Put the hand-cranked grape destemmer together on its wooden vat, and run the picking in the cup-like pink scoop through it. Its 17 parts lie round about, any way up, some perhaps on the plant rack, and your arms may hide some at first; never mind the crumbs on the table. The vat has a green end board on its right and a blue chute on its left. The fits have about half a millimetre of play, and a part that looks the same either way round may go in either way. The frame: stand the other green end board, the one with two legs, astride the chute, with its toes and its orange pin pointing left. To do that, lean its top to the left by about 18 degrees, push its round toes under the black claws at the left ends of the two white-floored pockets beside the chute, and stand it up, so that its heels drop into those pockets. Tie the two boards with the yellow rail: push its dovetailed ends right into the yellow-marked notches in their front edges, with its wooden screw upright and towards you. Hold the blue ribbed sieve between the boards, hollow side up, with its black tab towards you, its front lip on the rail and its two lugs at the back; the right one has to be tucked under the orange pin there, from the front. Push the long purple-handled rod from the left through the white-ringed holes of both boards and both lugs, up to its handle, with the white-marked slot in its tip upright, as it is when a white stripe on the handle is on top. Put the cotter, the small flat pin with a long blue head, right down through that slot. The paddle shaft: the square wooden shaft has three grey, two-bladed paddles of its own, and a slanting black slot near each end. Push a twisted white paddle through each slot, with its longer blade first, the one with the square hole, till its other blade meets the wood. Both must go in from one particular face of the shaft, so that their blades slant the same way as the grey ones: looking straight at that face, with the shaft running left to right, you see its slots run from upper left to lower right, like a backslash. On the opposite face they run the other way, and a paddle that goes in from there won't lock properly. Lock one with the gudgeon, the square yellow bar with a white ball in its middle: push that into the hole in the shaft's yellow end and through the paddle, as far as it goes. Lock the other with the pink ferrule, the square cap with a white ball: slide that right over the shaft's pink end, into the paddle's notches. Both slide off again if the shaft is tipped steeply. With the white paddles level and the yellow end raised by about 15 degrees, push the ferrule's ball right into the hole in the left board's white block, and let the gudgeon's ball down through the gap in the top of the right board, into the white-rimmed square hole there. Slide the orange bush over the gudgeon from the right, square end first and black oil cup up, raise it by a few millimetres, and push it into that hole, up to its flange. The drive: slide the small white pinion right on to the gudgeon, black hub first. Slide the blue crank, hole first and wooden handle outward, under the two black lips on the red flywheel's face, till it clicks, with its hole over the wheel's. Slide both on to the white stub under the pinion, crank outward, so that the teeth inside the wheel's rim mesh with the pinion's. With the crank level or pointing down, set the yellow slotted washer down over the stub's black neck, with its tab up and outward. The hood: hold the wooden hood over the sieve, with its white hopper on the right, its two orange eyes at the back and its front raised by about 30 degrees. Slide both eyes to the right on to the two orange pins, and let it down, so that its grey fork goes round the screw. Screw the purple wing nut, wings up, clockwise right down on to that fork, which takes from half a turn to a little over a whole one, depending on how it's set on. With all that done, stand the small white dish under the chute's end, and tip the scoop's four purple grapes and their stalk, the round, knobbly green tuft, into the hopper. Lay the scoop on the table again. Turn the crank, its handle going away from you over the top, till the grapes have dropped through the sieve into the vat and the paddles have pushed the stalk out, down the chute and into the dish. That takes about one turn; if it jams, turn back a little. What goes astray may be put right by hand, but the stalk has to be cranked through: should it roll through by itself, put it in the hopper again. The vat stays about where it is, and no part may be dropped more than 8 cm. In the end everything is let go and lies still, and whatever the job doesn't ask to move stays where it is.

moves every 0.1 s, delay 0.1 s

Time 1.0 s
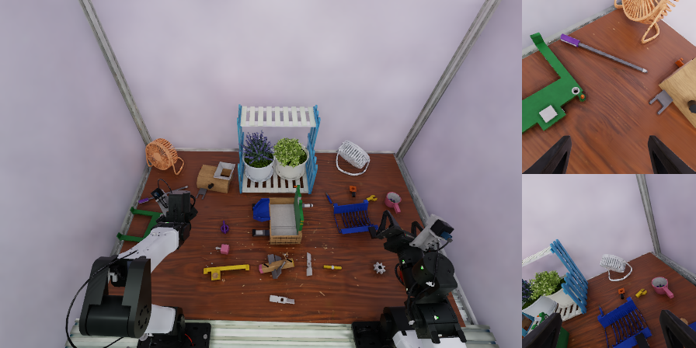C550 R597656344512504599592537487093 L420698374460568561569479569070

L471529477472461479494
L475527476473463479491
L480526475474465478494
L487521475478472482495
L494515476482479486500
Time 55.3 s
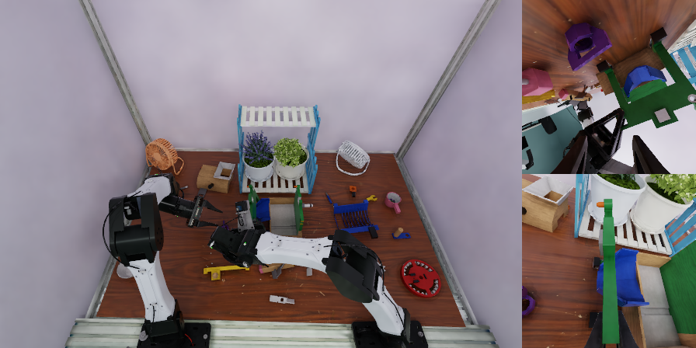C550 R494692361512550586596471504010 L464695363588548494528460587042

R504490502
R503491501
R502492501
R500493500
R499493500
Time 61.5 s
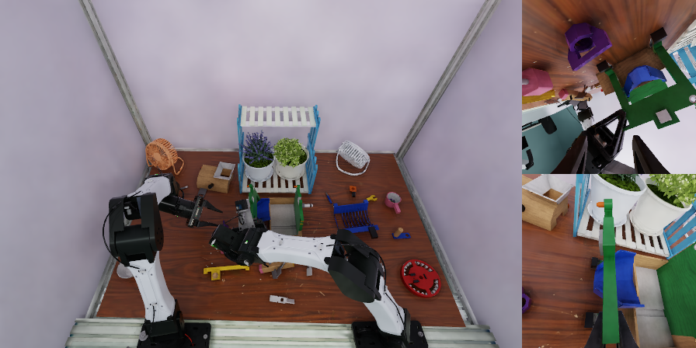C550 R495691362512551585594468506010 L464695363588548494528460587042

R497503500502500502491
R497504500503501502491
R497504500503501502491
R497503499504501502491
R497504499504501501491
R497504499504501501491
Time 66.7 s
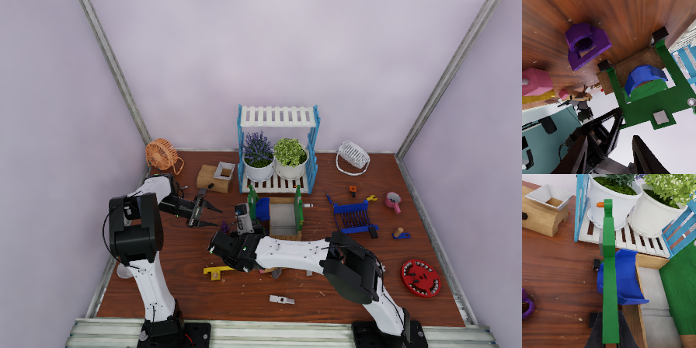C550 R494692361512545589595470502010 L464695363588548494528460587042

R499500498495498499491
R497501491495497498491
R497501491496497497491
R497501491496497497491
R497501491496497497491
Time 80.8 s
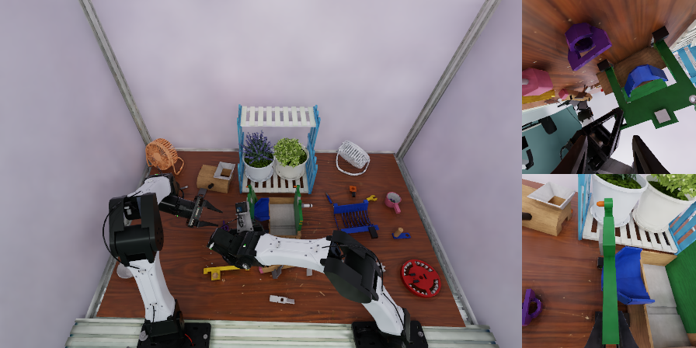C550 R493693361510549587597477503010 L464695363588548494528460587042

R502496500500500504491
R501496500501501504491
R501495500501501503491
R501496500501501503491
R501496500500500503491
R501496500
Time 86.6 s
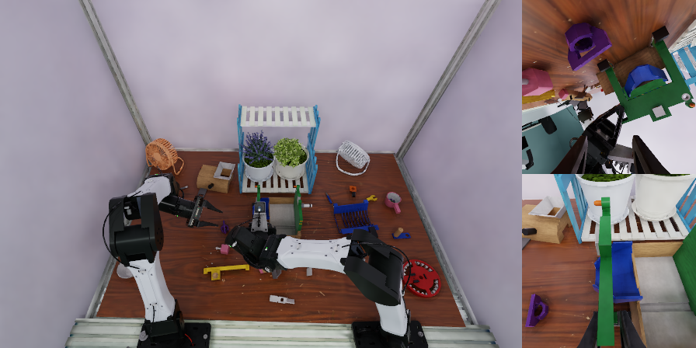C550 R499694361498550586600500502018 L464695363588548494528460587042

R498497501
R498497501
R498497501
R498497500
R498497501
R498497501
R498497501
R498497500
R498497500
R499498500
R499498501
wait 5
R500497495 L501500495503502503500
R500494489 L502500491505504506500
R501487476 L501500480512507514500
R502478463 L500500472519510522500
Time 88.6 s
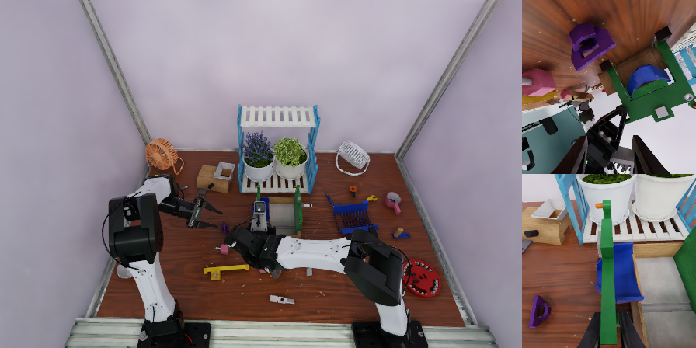C550 R498693361498550587600501502018 L464695362587549494528460587042

R524471467498499500500 L498500466524512529500
R548467479497500500500 L495502467528513532500
R572470490496500499500 L492509469528513534500
R580479496494499497500 L490514470528512536500
R578486495492496495500 L489517472528512536500
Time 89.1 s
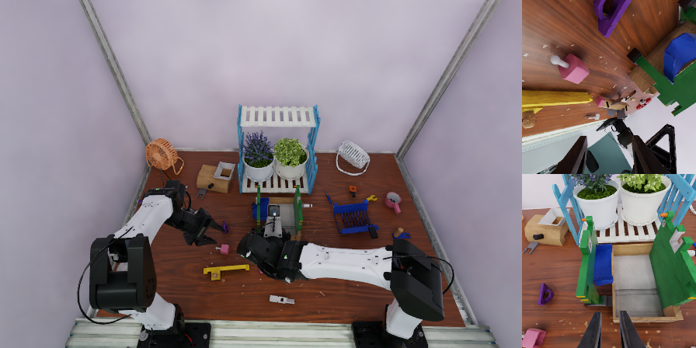C550 R511681351496550586600504503018 L466693345565576499559451564042

R573490493490494494500 L487518475529511536500
R571491491490492494500 L486520478531510536500
R571493490489491494500 L485521480531509536500
R570495488489490493500 L485522482532508536500
R568496488488489493500 L485522485533506535500
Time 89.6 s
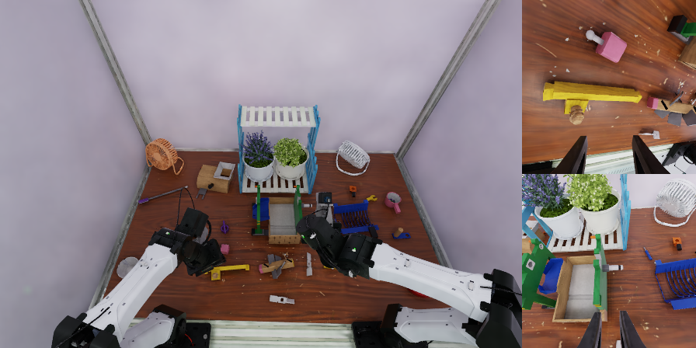C550 R540670352496554584600505502018 L466698328535593513586463534042

R566498486488488492500 L484521488533503533505
R564499486487487492500 L484518491533501530505
R558502485486485492500 L484509501529496522500
R551502485486484493500 L486502507526493516500
R530500486489482496500 L487497514519489508500
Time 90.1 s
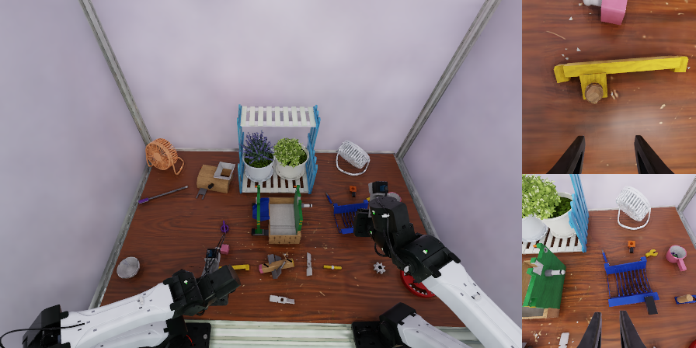C550 R577661352500560580600501499018 L465708314504591541600495502047

R512499488492481499500 L490495514514490504500
R493502490494482500500 L492495514511492501500
R487503493496485501500 L494495511509495501500
R486503495497489502500 L496496510507497501500
R489502497498492502500 L496497509506498501500
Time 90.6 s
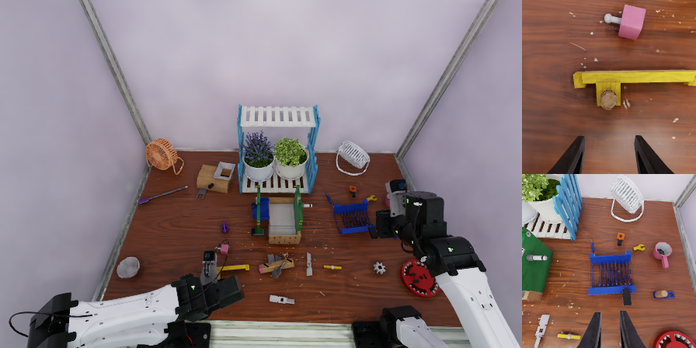C550 R586660349495566575600497508018 L462708315496587549600500508047

R490501498499494502500 L498497507505498501500
R491500498499495502500 L499498505504499500500
R494500499500496502500 L501498504
R496500499 L501499502
R498500500
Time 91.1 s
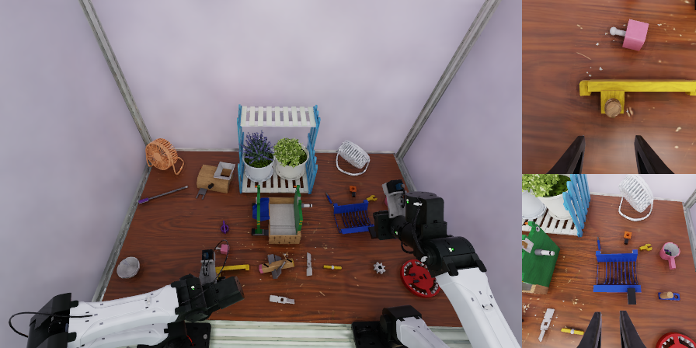C550 R583660349491567574599499514018 L461707317494584553600501510047

R499501500
hold
hold
hold
L500503501
L500505504500499501500
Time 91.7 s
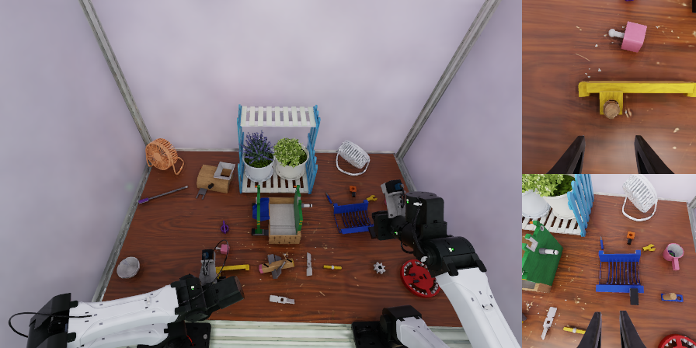C550 R583660349489567573599499515018 L462707317494584554600500510047

L500507505
L501507505
L502508506
L502508506
L503506505
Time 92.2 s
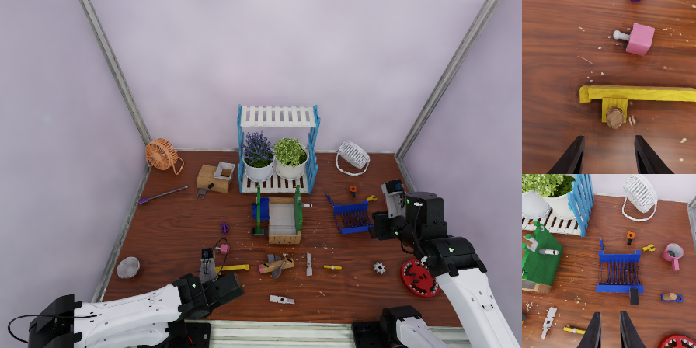C550 R583660349489567574599499515018 L461709319492584554599501513047

L504506504
L505507504
L504509504
L504509503
L505508503
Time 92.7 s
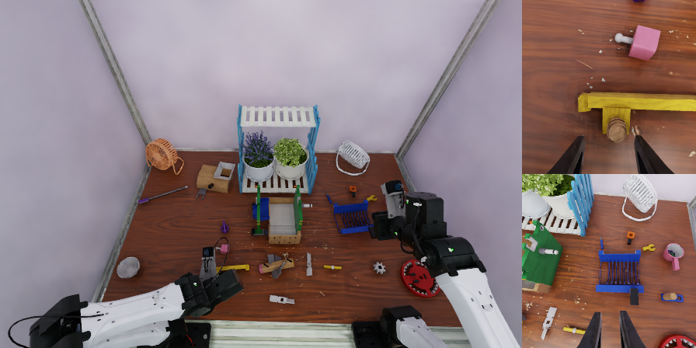C550 R583660349489567573599499515018 L460711322491583555599502513047

L505508503
L505509503
L505509502
L506509502498502499500
L506509502498502499500
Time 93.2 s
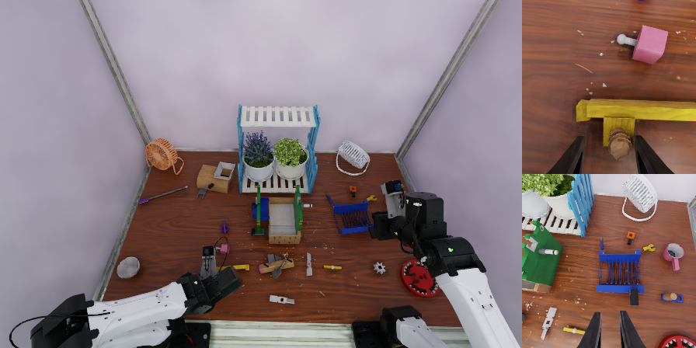C550 R583660349489567574599499515018 L460714323491583555599503513047

L506508501498502498500
L506506501498502498500
L506505500498502498500
L506504500498502498500
L505503499498502498500
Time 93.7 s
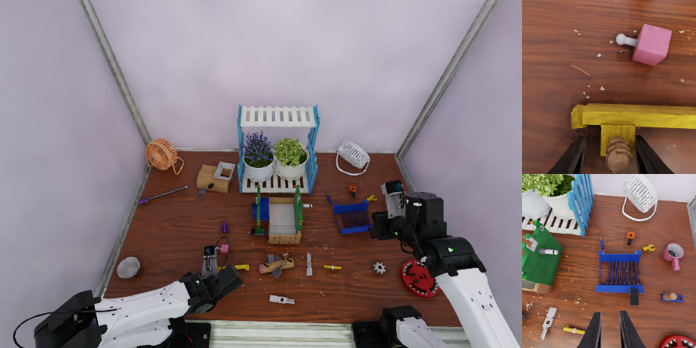C550 R583660349489567574599499515018 L460716325490583555599503513047

L505503498498502498500
L505503497498502499500
L504503497498502499500
L504503497498502499500
L503502498
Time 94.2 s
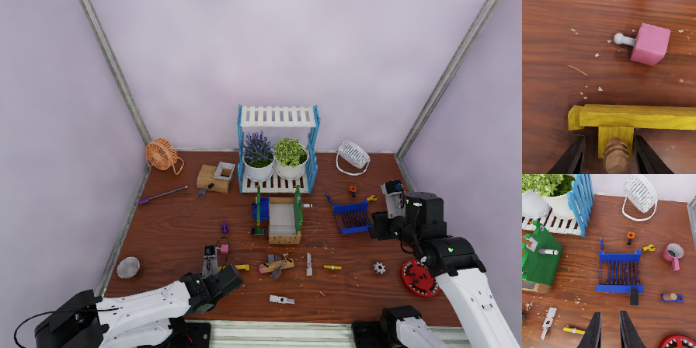C550 R583660349489567574599499515018 L460716325491583555599502513047

L502501499
hold
hold
hold
hold
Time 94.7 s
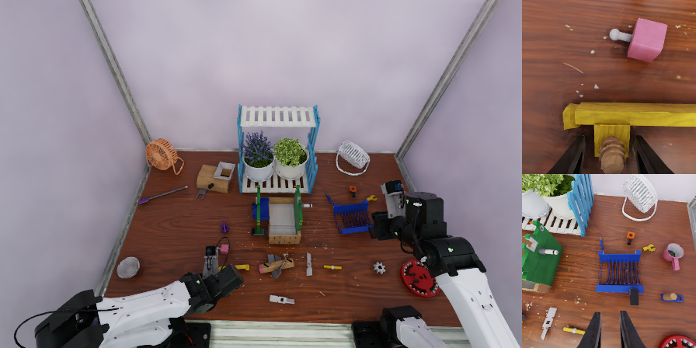C550 R583660349489567574599499515018 L461717324493584554599501512047

L499500500500500500460
L499500500500500500460
L499500500500500500474
L500499500500500500474
L500499500500500500474
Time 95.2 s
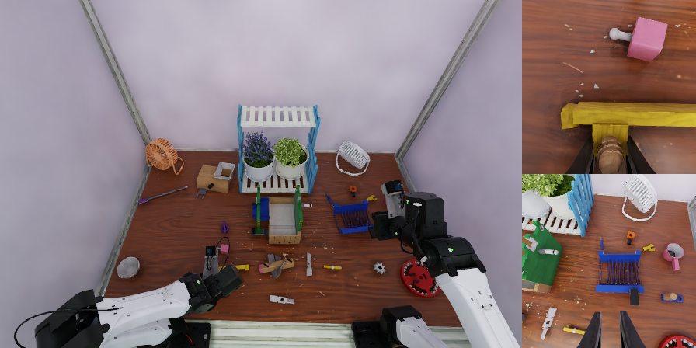C550 R583660349489567574599499515018 L461717324493584554599501511027

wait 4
L500494500
L500488500
L506474503499500500490
L513462507498500499490
L530453517495500499490
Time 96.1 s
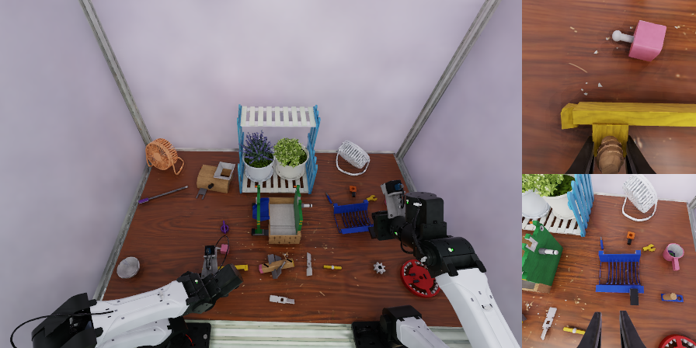C550 R583660349489567574599499515018 L461713324493584553599502511027

L540453521492500500490
L547458525489501501490
L550463524487501501490
L544471521488501500490
L539480518489501500490
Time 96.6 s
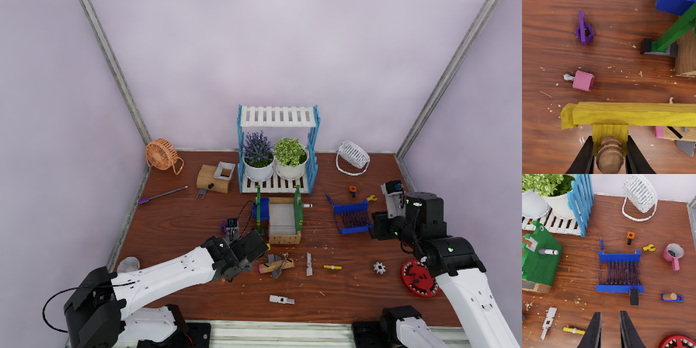C550 R583660349489567574599499515018 L481695335495589545599500510027

L533488514489501501490
L522494509491500502490
L522495510492500501490
L520496509493500501490
L521496511493500500490
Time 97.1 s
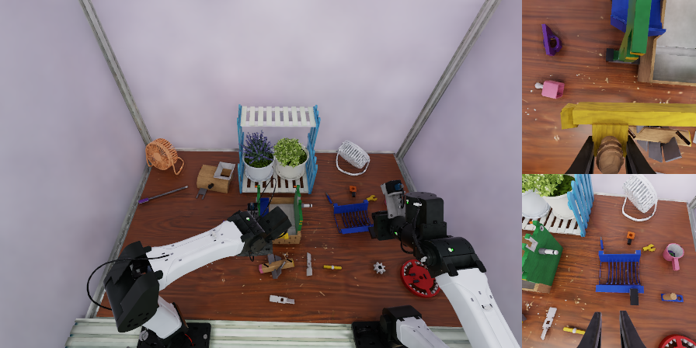C550 R583660349489567574599499515018 L494690341495593536600502509027

L519497510494500500490
L515498508495500500490
L512499507496500500490
L508499505497500500490
L507499505497499501490
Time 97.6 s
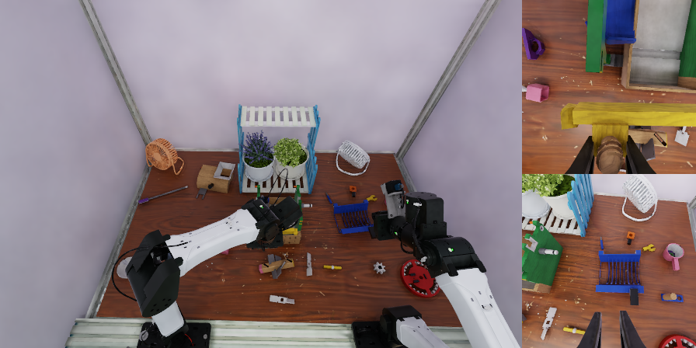C550 R583660349489567574599499515018 L501689344496595531600501508027

L507499505
L509499507497499500490
L509500506
L509500506
L506500505
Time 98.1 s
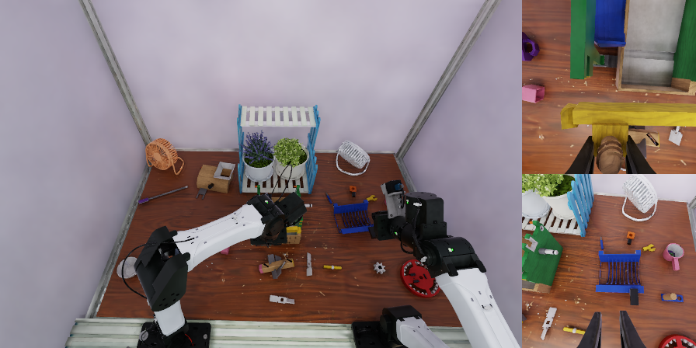C550 R583660349489567574599499515018 L503689346496596528600502508027

L504501504
L502501503
L502501503
L503501503
L503500503
L502500503
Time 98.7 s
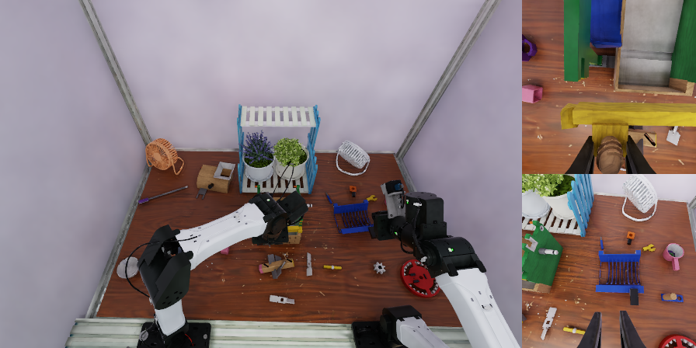C550 R583660349489567574599499515018 L504689346496596527600502508027

L501500502
hold
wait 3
L500500501
L500500502499500500490
L501500504
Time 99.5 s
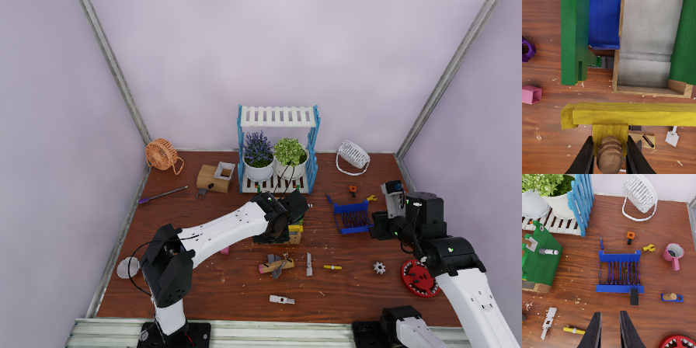C550 R583660349489567574599499515018 L505689347496596527600502508027

L501500505498500499490
L501501504
L500501503
hold
hold
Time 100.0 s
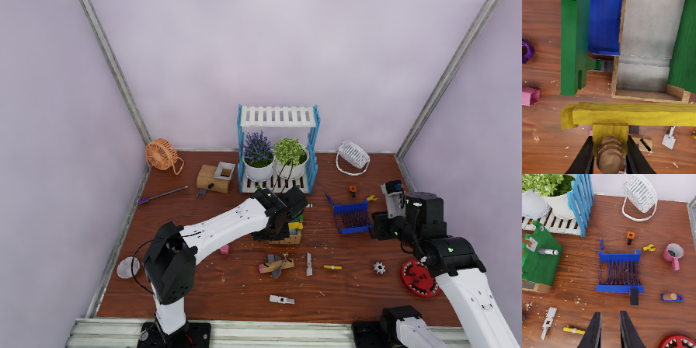C550 R583660349489567574599499515018 L505689349496597525599501510027

hold
hold
L500499501
L500499502500502500490
L500499504
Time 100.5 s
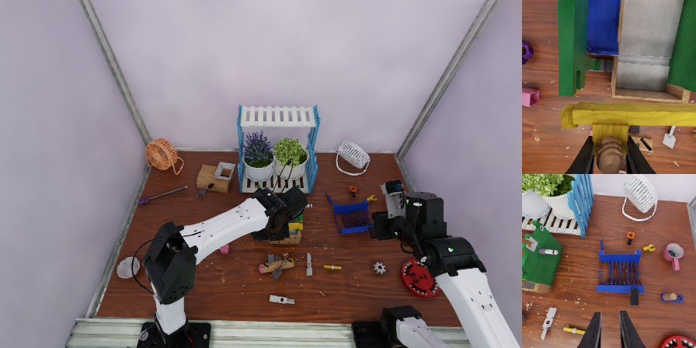C550 R583660349489567574599499515018 L505689349497597525600501509027

L500500505500502500490
L501500505
L501500505
L502500503
L504500501
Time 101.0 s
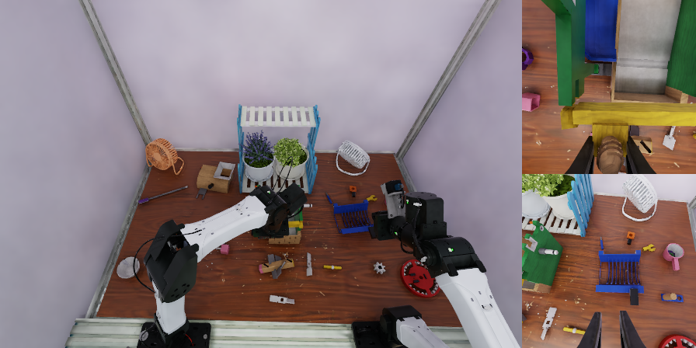C550 R583660349489567574599499515018 L505689350497597525600501507027

L504500500
L503500499
L503500499
L502500499
L502500499
L502500499
L502500500
hold
L500500503
L499501505
L499500506501501500490
L500500507501503500490
L500500509501504500490
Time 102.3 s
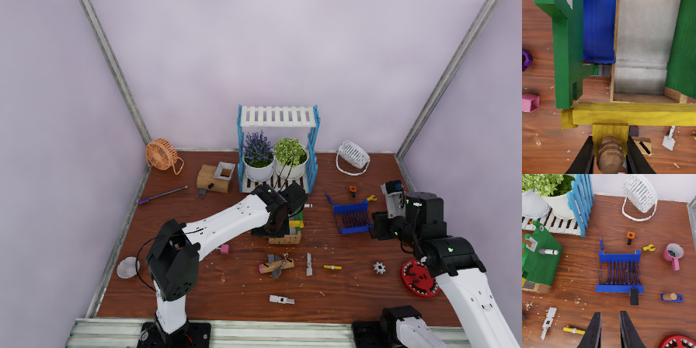C550 R583660349489567574599499515018 L505689351497597525600502506027

L500500511501504499490
L500501512
L501501512
L501500512
L501500511
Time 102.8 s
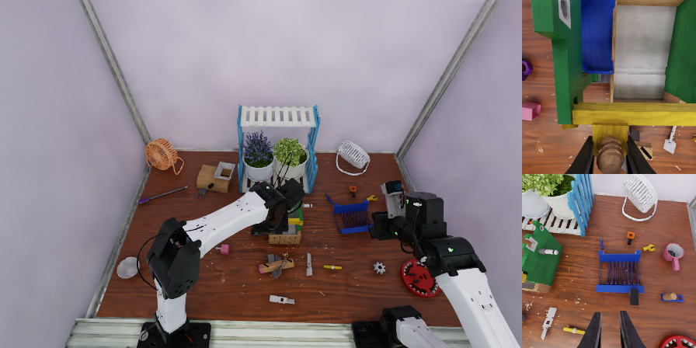C550 R583660349489567574599499515018 L505689354498597525600501504027

L500500509
L501500507
L501500505
L501500505
L501501505
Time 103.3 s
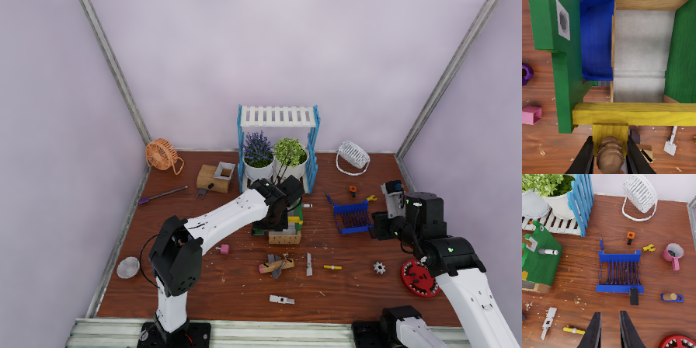C550 R583660349489567574599499515018 L505689356498597525600502502027

L501500505
L501500505
L501500504
L501500504
L501500504
L501500504
L501500504
L500500500500500500490
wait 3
L500500500500500500514
L500500500500500500509
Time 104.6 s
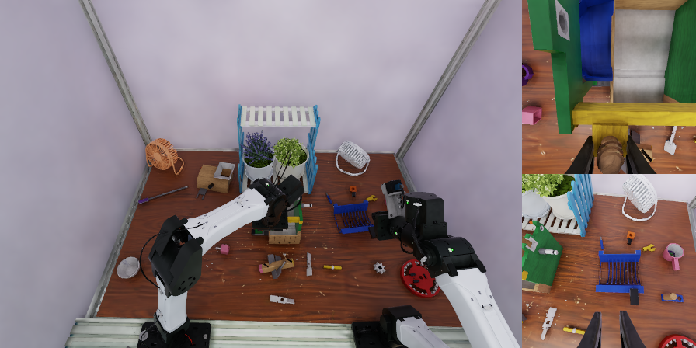C550 R583660349489567574599499515018 L505689356498597524600501502028

L500500500500500500507
L498499495
L497499492
L497499492498501502500
L496499493
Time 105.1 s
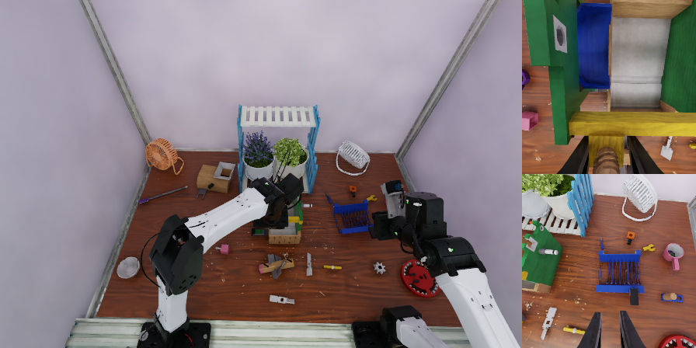C550 R583660349489567574599499515018 L506689358500597526600499503036

L497499495
L498498496
L499498497
L500498498
L501498499
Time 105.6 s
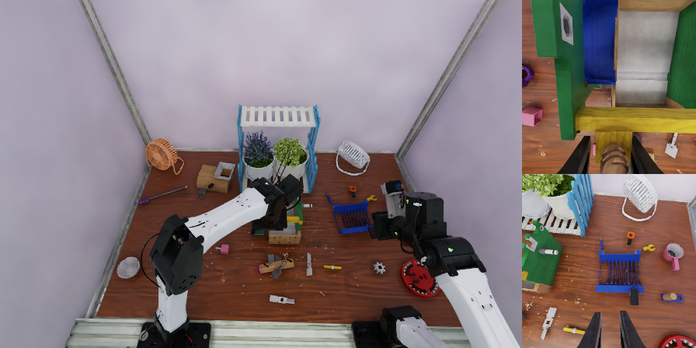C550 R583660349489567574599499515018 L504690357498597524600502503036

L501498500
L501498500
L500498500
L500498500
hold
L500498500
L500498500
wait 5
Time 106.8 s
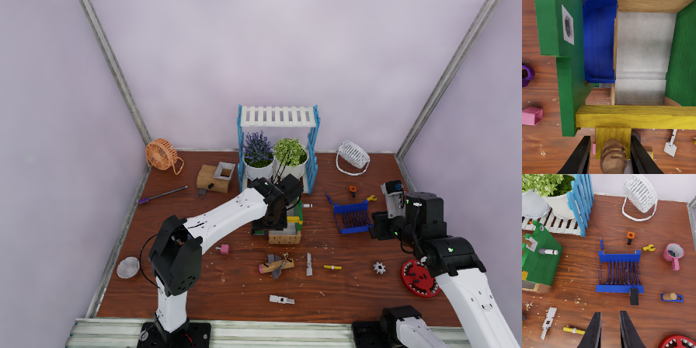C550 R583660349489567574599499515018 L504689357498597524600501503036

L502496497
L503492494500501500500
L502477490
L501462488
L481461499500504502500
L459470509499508504500
L435488518498514509500
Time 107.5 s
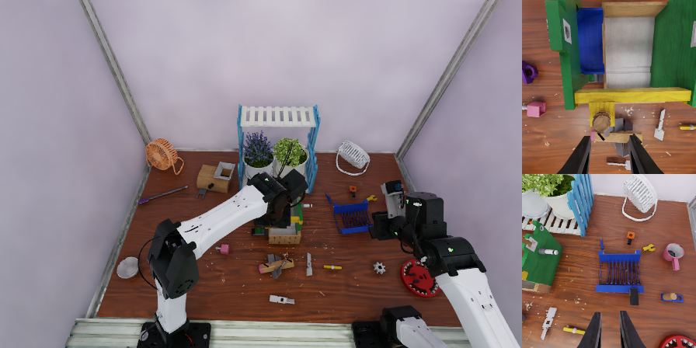C550 R583660349489567574599499515018 L505679355501596526600500498036

L424500526497518511500
L424508526495523512500
L429509526495527512500
L433508527496530511500
L434507528496531510500
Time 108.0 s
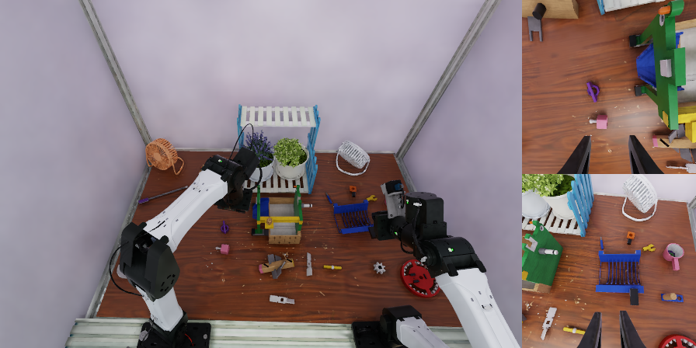C550 R583660349489567574599499515018 L478676365494597525598510485036

L435509529497531509500
L436512531498531508500
L439520532497530508500
L440529533497530508500
L442541534495529508494
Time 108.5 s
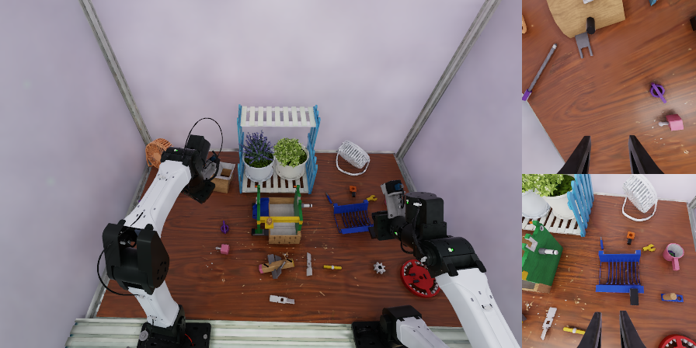C550 R583660349489567574599499515018 L446677377489596525587522456036

L443547535496529507494
L443549536496528507494
L442549536497527506500
L442547537497527506500
L441543540499527506500
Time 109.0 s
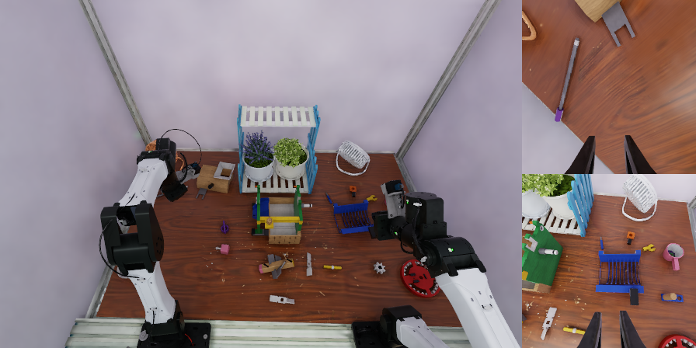C550 R583660349489567574599499515018 L420693387486597522569526432028

L443538541501526506495
L445537539501525505495
L459531530500521504500
L471526523500517502500
L488519513499512500500
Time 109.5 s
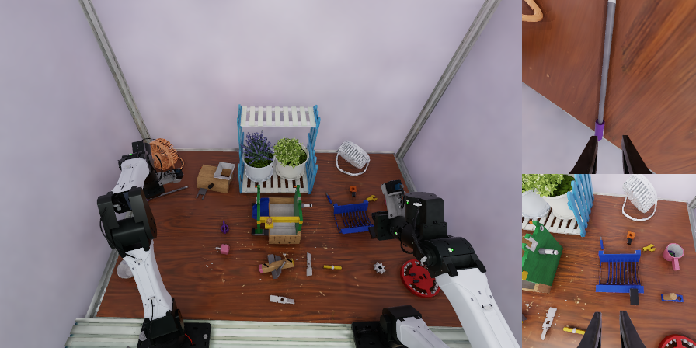C550 R583661349489567574599499515018 L399704398483596524549530418023

L497514509500508498500
L501512506500504497500
L501513505500502496500
L501513504499501496500
L501513504499501496500
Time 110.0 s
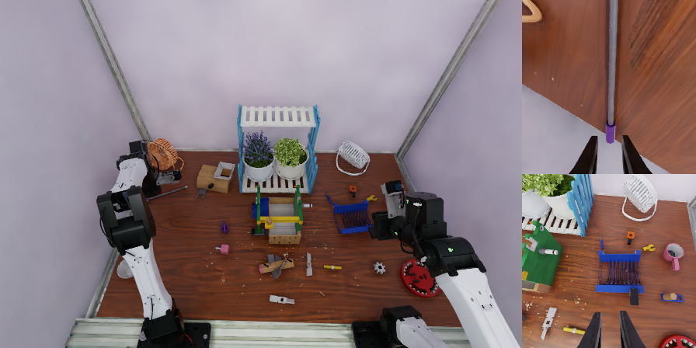C550 R583661349489567574599499515018 L396706401483595526540531414023

L500513503499500496500
L500510500
L500504500
hold
hold
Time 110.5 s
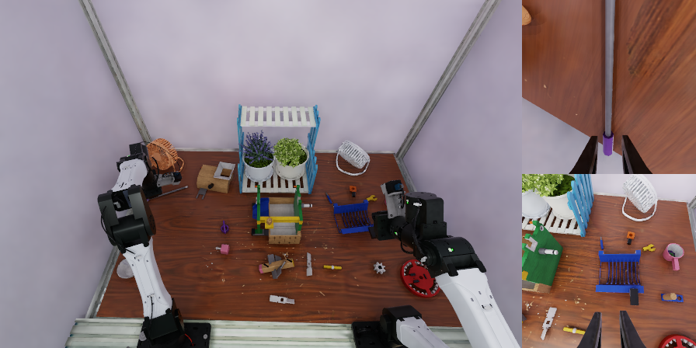C550 R583661349489567574599499515018 L396709401487596525541528413023

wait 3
L501505502
L501511504499501501500
L501515505
L500517505
L499515504
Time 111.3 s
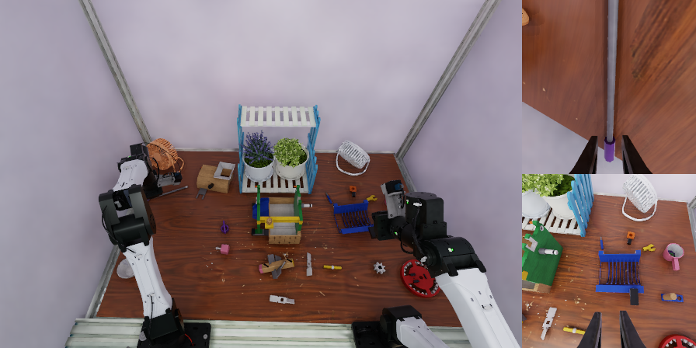C550 R583661349489567574599499515018 L396711402487596525541528413023

L499509503
L499508502500500502500
L498508501
L497510500499499501500
L497511498
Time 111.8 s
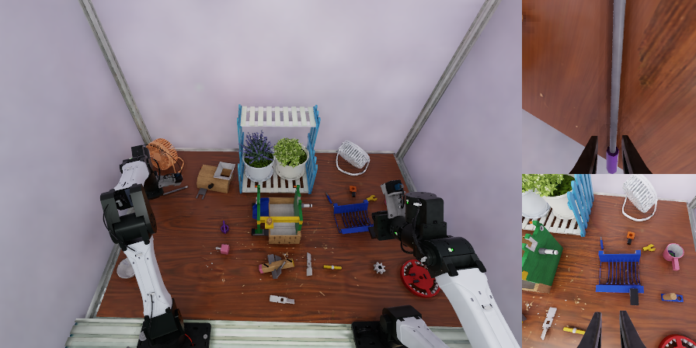C550 R583661349489567574599499515018 L395714404487596526541530414023

L499511498
L498509499
L498506499
L499504499
L498503499
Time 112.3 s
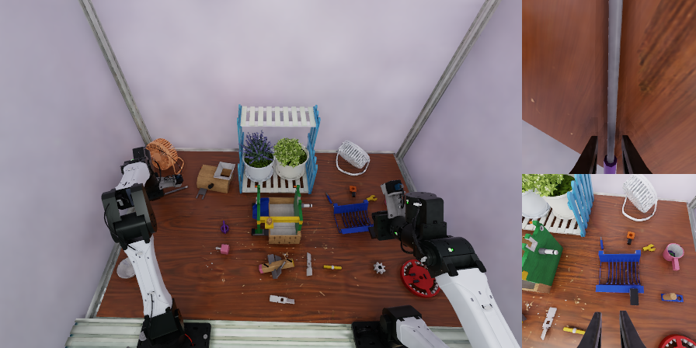C550 R583661349489567574599499515018 L395717404487596525541528413023

L498503499
L499503498
L499503498
L499503498
L499503498
L499503498
L500503498
L500502498
L501501498
